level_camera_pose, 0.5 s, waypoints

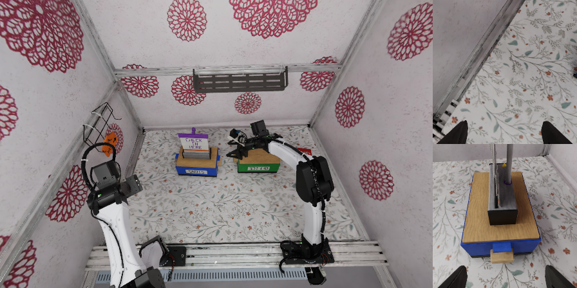R 46 720 557, -86 49 13, 14 -1 99, 73. L -377 656 320, -30 81 50, 86 0 52, 72. Camera 888, -2 77 64, 100 3 0
R511680389414549513514499599073 L406664330470581550586500552072

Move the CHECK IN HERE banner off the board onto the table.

R497681391406532509509500600080 L406665329471582549586500552072
